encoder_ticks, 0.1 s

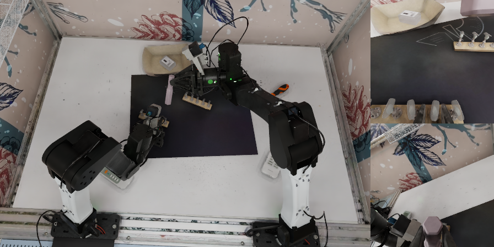R joints 24 128 91 17 -70 7, 425 62 187, -9 99 -11, 90 3 -44, 19. L joints -34 111 25 60 -15 -7, 359 115 27, 86 -27 -43, -30 -95 0, 17. Camera -41 17 891, 42 0 -91, 5 -100 2
2326,3502,3083,2244,1256,2132,19,1659,3308,2331,2729,1882,1964,17

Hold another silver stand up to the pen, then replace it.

2326,3502,3083,2244,1256,2132,7,1659,3308,2331,2728,1882,1964,2
